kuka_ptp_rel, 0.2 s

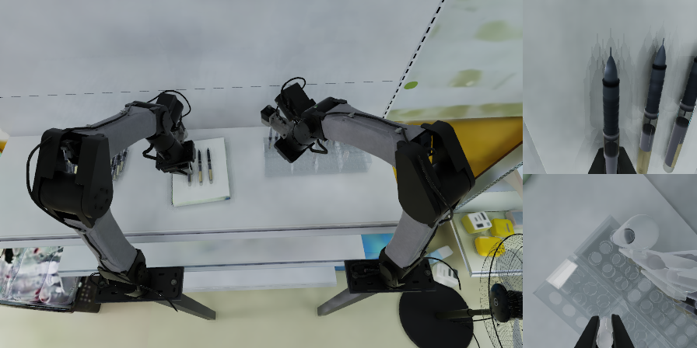R joints 35 101 73 -39 -1 -11, 327 -73 88, 27 24 -93, 71 -71 3, 11. L joints -14 103 67 -53 13 -19, 298 204 42, -5 -20 -98, 10 -98 20, 9. Camera -132 -4 831, 46 0 -89, -3 -100 -2

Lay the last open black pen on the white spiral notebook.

R: PTP_REL {A1 -0.01, A2 -0.09, A3 -0.01, A4 -0.07, A5 -0.01, A6 0.03}
R: GRIP(0.0)
L: GRIP(0.0)
